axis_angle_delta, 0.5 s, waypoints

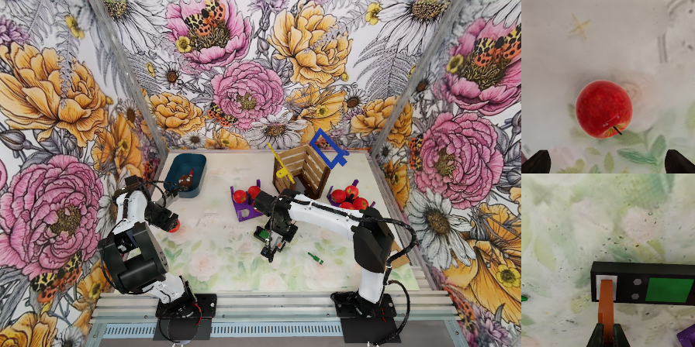R 208 -20 87, 0 -2 -100, 54 84 -2, 8. L 271 422 100, 19 -9 -98, -43 -90 0, 86. Camera -138 63 879, 64 -1 -77, 0 -100 1

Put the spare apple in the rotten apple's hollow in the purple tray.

right gripper: 0.4
left position: 0.4 0.1 -2.0; rotation: -0.36 0.91 0.21 0.8; gripper: 8.7
